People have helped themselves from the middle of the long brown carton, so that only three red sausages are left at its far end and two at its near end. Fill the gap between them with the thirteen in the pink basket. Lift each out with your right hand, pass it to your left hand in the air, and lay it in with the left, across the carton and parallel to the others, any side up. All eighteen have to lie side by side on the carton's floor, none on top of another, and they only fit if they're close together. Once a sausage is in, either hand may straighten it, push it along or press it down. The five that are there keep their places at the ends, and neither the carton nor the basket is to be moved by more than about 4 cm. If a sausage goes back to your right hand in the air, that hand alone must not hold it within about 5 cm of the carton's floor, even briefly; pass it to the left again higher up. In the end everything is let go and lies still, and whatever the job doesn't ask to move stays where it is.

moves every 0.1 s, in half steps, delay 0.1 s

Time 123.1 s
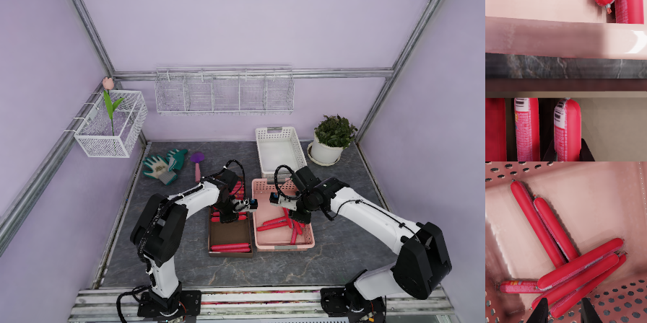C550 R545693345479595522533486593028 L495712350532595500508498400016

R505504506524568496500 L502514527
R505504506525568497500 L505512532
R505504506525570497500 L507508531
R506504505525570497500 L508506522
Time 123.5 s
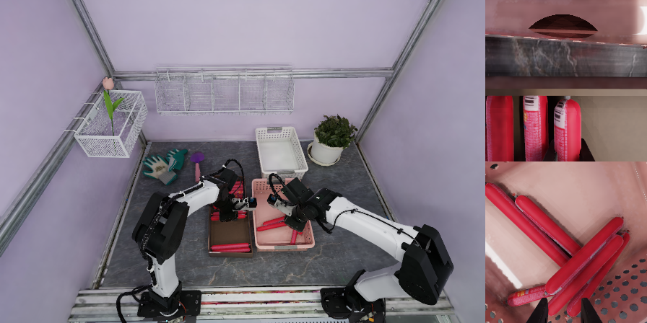C550 R545697342492595531556478580028 L494713353532595501508498400016

R506506502525570497500 L507508513
R508512499524570496500 L507508511
R512520497521570493500 L507508511500502500514
R516522495520570490500 L507508511500502500508
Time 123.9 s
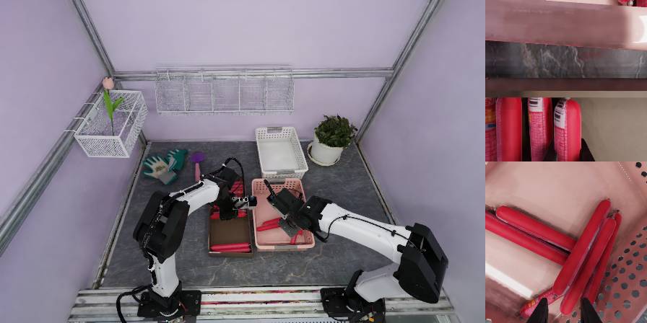C550 R545699340508592539576469557028 L495713354532595501508498400023

R510518497520568490500 L507508508500502500505
R500512503522568492500 L505506504
R495520519524558496500 L503496502
R500534533524550496500 L503488502
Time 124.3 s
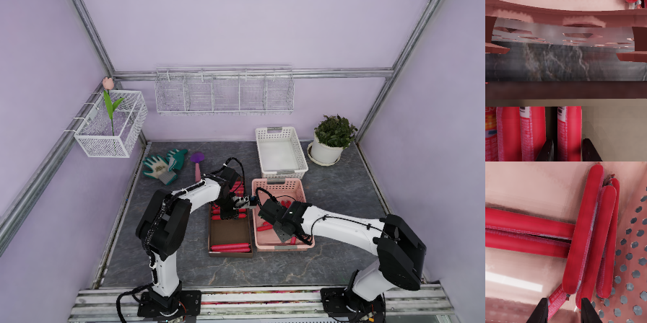C550 R544704338523589539586463535028 L495714354532595500507498400025

R513542535520534498500 L502472501
R516540538519522502500 L500462497
R514520531518514504500 L500454490497494498500
R516510522516510502500 L504450482493488492500
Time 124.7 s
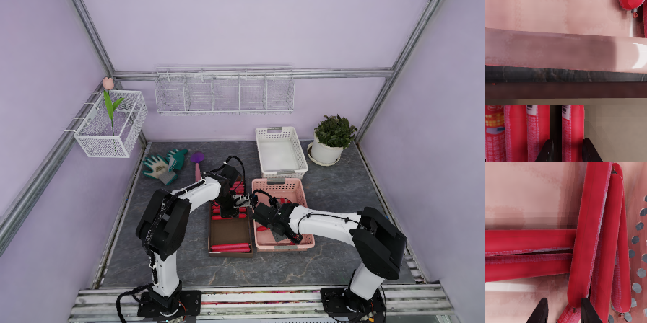C550 R546711341529588538589460524028 L495711355532595500507498400025

R508502516514506501500 L509448479489480489500
R506500512512504501500 L519444479488474483500
R504498511512504501500 L525442481485470481500
R504496511510504500500 L528442481483468479500
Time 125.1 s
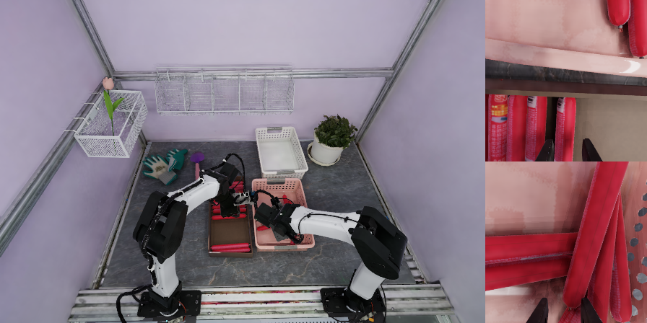C550 R547712341529587539589460523028 L497706353537593498518491402025

R504496511510504500500 L528442481482468478500
R504496511510504500500 L528444481482468478500
R503496510509504502482 L526444480483468476500
R504496508507504501482 L526442480483466476500
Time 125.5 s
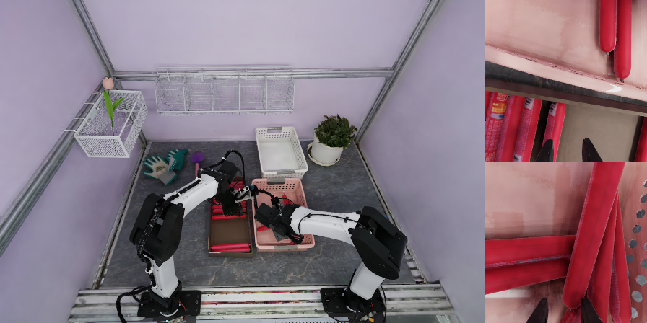C550 R547712342530586541589459521016 L500701352544590497531482407025

R501496506504502501490 L524442478483466476507
R499496504 L524444478483468476507
R496484502503502502500 L524450476482468478505
R493474502502502504500 L522454474482468478500
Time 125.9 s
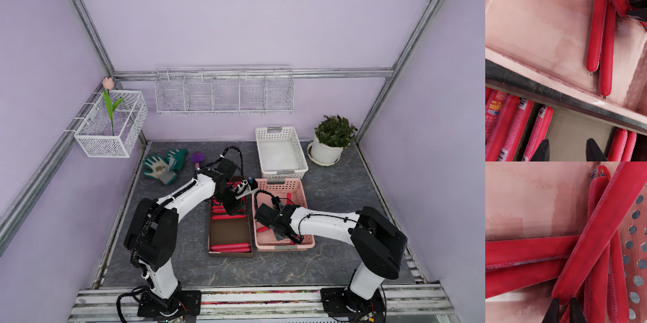C550 R547712342530586542589459520011 L502695351551586498542473413031

R488446499505504514500 L521458476482470478500
R482418496506508522500 L522458479483472479500
R481412495505508526500 L519464485486476482500
R477410490502510530500 L518466484488478483500
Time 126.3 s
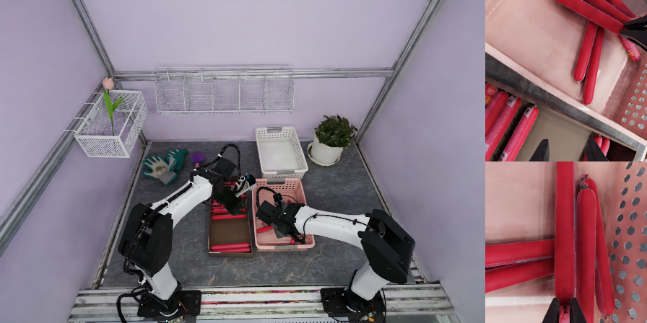C550 R545701343523586547594468514011 L504690350558582500553462424032

R480418480498510532500 L519466482489478481500
R480424477497508530500 L519466482491480483500
R468424480499510537500 L522460482489478481500
R454426484500512543500 L525456481489476479500
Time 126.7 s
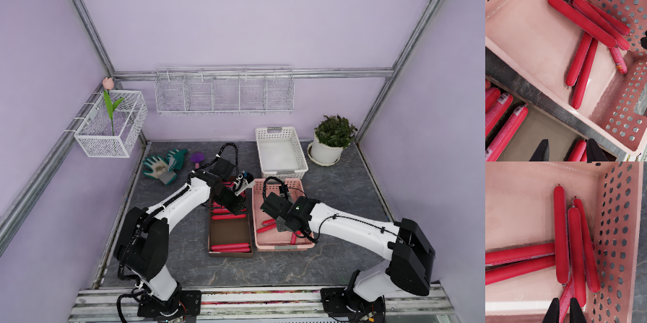C550 R544690342514587548598480508011 L505688348561579501558456431032

R433444486500514548500 L526454480487472477500
R417458486501514551500 L524452478486470476500
R415472482503514555500 L526452482486470476500
R416474480504516559500 L525452484486470476500
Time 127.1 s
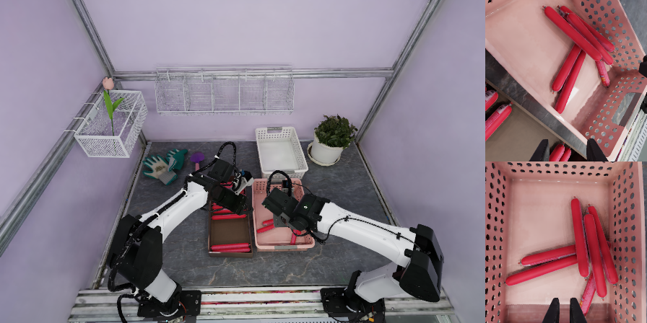C550 R536684341500587550600501499011 L508683346567574505563447443032

R422474480508516562500 L526450482484470478500
R429480477508516562500 L529446479483470476500
R434484481508516562500 L535446484486470476500
R437482484508516562500 L539450490486470476500
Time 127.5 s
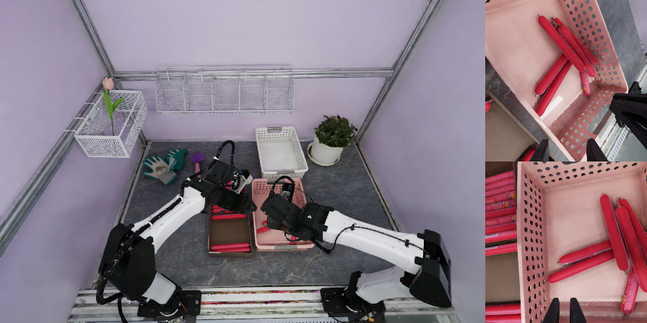C550 R528682338483581556596527491011 L511677344572569509566438457032

R441478487508514562500 L538464504486468476500
R443474489509514563500 L533476516484466478500
R451474492509514560500 L524490511488468480500
R458476492509512553500 L518498504492472481500
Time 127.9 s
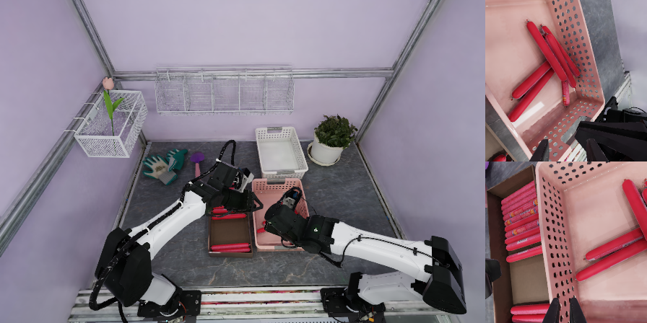C550 R523683336468572561585551484011 L516674345576564513565429473032

R465476496510510546500 L512502497495476484500
R470476499510506536500 L508492499501480486500
R476480499508504529500 L509482502505484486500
R478486496506502525500 L509482502507486488500
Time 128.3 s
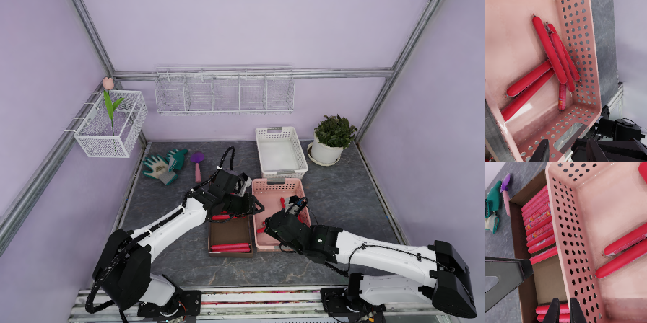C550 R521682336460564565573565481011 L517678343577562517564425484032

R483492492506502522500 L506488499506488489500
R485494491506500518500 L506490499505490491500
R485488493506500515500 L504486501506492492500
R484484498506498512500 L504482501508494493500
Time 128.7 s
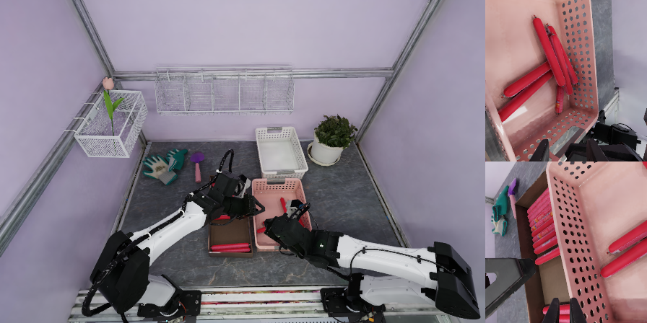C550 R521684334458561567569569480011 L517679343577561519563424487032

R486482499504498508500 L503482500508496493500
R487484497504498505500 L503484500508498493500
R488486496504496505500 L501484498508498493500
R488486496504496505500 L503486500506498495500
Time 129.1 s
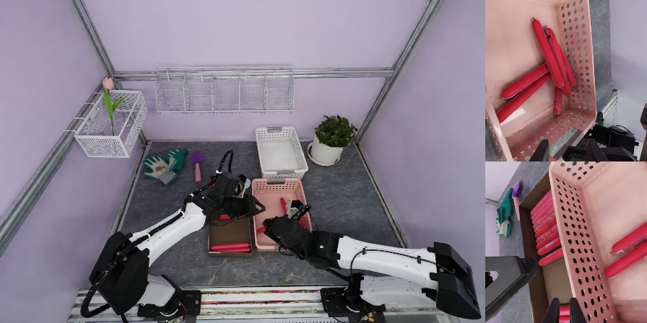C550 R520683335457560567568571480011 L517678343578559521562423487032

R490488497502496504500 L503490500505498496500
R491492498 L502496501
R494494498
R494494498
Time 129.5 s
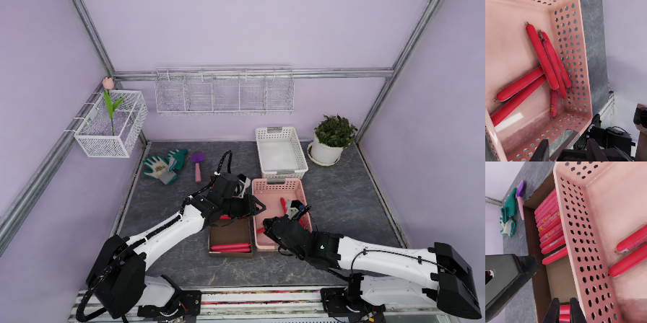C550 R520682334456559568567572481011 L518676343579557523561422486032

R496496499
R497496500
R497496500
R497496500
R497496500
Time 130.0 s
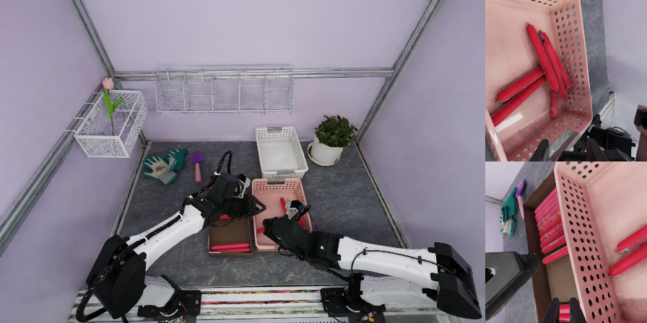C550 R520682334455559568567572482011 L518676343579557523561422486032

R497496500
R497496500
hold
hold
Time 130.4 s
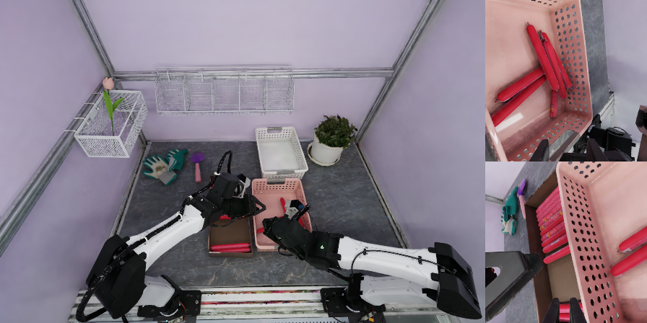C550 R519681334455558567567572482011 L518676343579557523561422486032

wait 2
R501504498 L488492496
R502508497 L476484492
R511512496499498494518 L455470480
R518518494497496490518 L437462471
R521520493497496488510 L441470469
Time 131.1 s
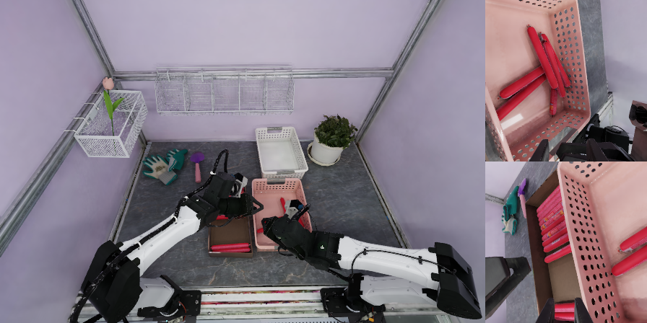C550 R519681334454558567567572484028 L511670342579556526560422485032

R535526494494492478500 L440476460495506504500
R546530496490488467500 L438480452492508504500
R550528498490488467500 L444484454492508504500
R560520504487484462500 L454480459493508502500
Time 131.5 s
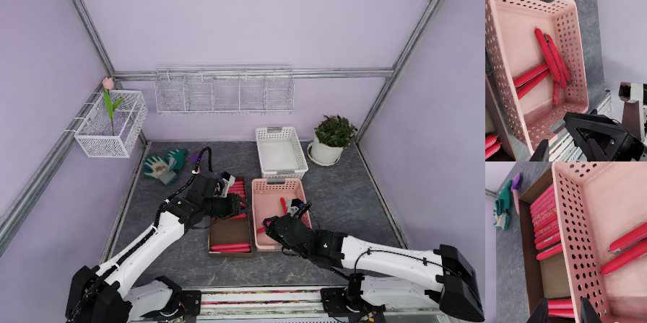C550 R523683334457564564574565484028 L502666338578556527561422485032

R571516507486480456500 L464482465493510502500
R581514510484478449500 L479484481493508502500
R580516504482476448500 L492478497497508500500
R574520499480472444500 L502474507500508497500
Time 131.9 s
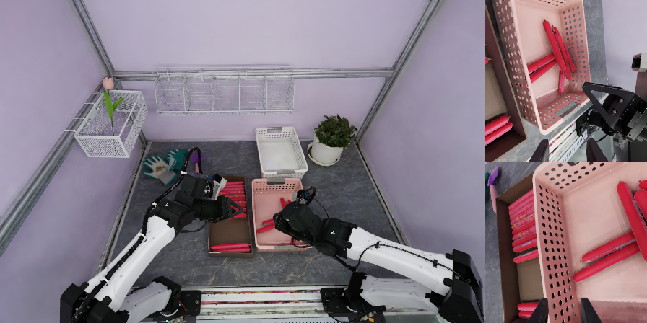C550 R533681338466574558586550487028 L498665336578558524562423486032

R569524496479472443500 L505478514500506497500
R549530490482478455500 L503486510
R545534487480478454500 L505488504
R545532487479480456500 L503488500
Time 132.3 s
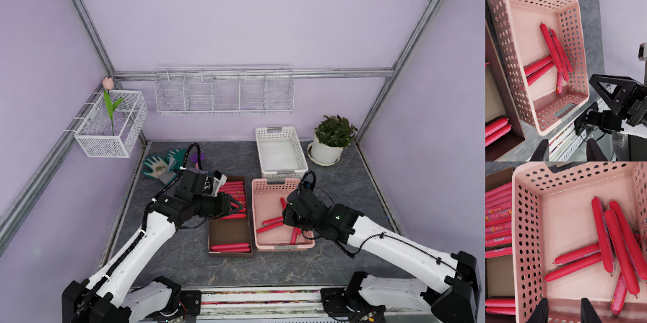C550 R540681339475582551595532495028 L498664337578558524562423486032

R539522495484484462500 L504488501
R538520494484484462500 L504488501
R537522491482484461500 L504488501
R535520494484486462500 L502490501
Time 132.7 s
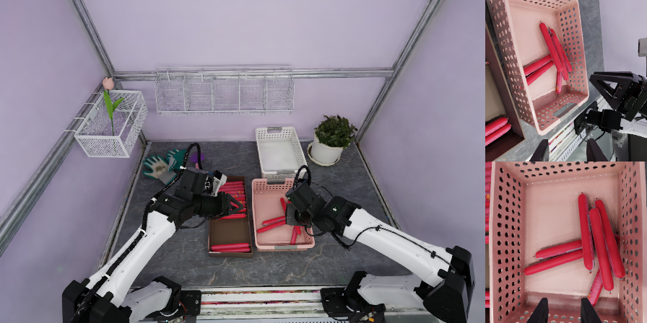C550 R543681340485589544599515503028 L498662337579557523561422485032

R535520497483486456500 L500496500
R537518498483486451500
R530516503484488452500
R528516504488490457500
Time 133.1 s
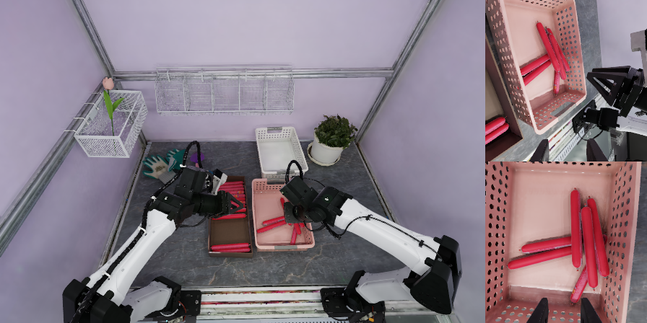C550 R544681342497592538600500510028 L498662337579557522561422485032

R528516497490494467500
R529516495493498477500
R526514492494500482500
R523514493494500485500
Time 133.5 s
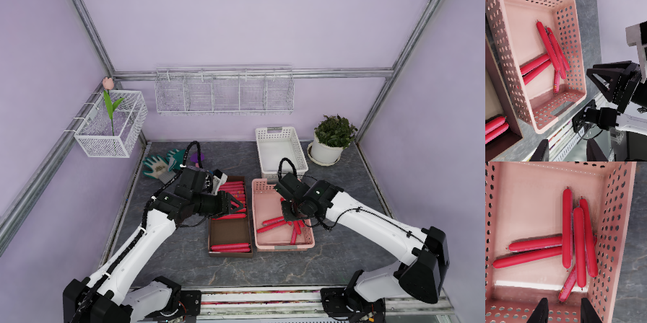C550 R545681342501593537599494512028 L498662337579557522561422485032

R521514493495502486500
R519514495495502486500
R515512497496502489500
R511510499496502492500
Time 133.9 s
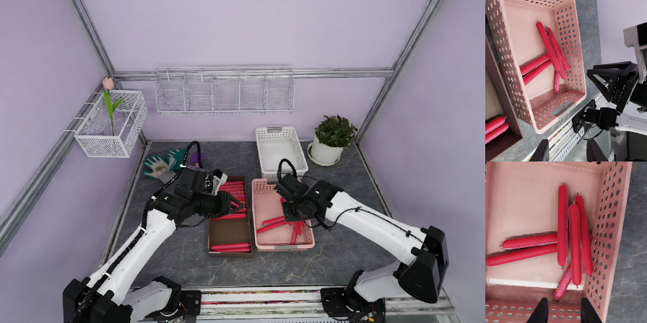C550 R547683342505593535599490512028 L498662337579557522561422485032

R506504499
hold
hold
hold
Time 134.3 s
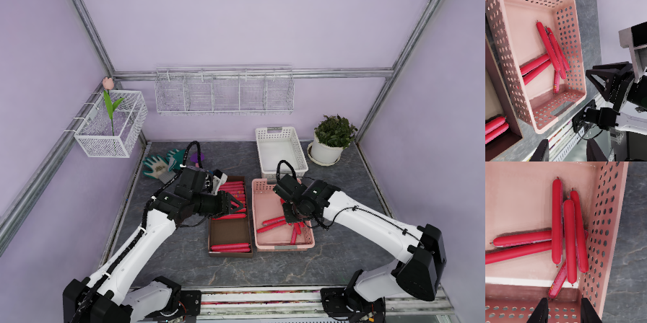C550 R548683341508594534598487512028 L498662337579557522561422485032

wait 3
R499506502502500494500
R499512502503498490500
R491526498507496478500
R479538491509492469500
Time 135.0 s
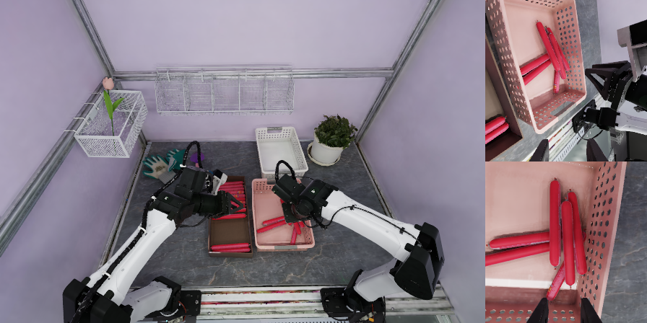C550 R548684342512593535598483513028 L498662337579557522561422485032

R467550490511490463500
R465556493512494461500
R479562511512498471500
R488564529512500481500
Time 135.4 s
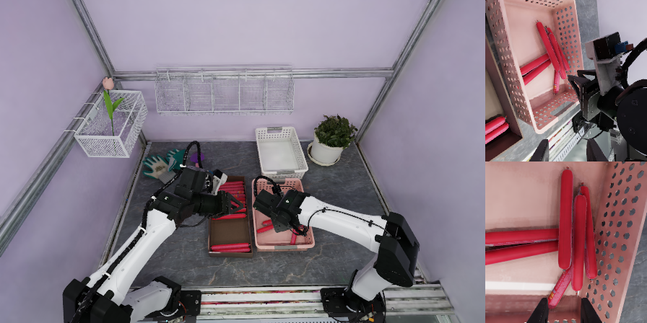C550 R541695340527588538591463520028 L498662337579557522561422485032

R498544529511502493500
R515554529508502496500
R529566531
R533566529
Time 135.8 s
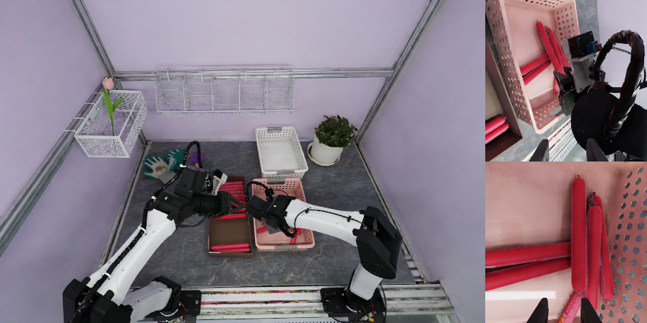C550 R541702344529586542590461517028 L498662337579557522561422485032

R530558521
R525548514
R522534504
R520522500
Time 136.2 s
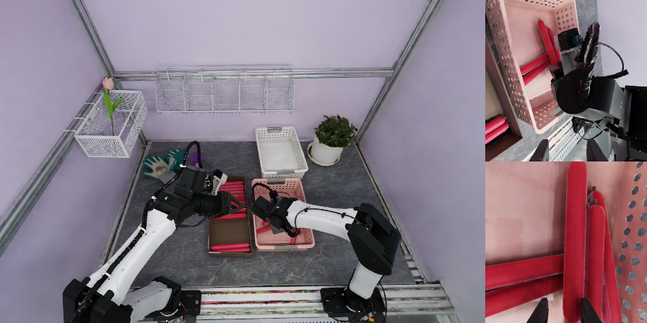C550 R546710347531586541590460517028 L498662337579557522561422485032

R511510499
R508504499
R510504497
R511504496
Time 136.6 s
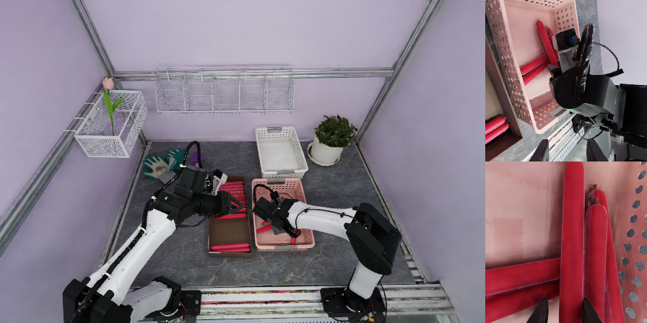C550 R546711347530586542590460518028 L498662337579557522561422485032

R511504496
R511504496
R508504496498500499482
R508504496498500499482
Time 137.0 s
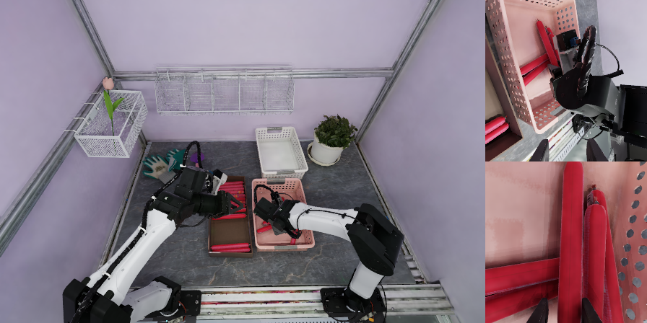C550 R547711347530585543590460518020 L498662337579557522561422485032

R504502498498500499490
R500500497497500500495
R498488496499500502495
R495478496498502503495
